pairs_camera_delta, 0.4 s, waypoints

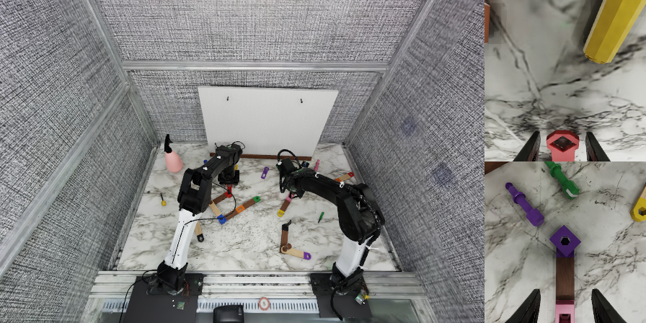R 256 121 966, 29 20 94, 83 43 -35, 50. L -65 122 1029, -1 64 77, 100 1 0, 44. Camera 886, 0 -64 -77

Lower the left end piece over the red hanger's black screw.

R: position x=+0 y=+0 z=+0 rotation rx=+0.1 ry=+0.0 rz=+0.0 grip=+1 | L: position x=+1 y=-2 z=-2 rotation rx=+0.5 ry=+0.1 rz=-0.3 grip=-7
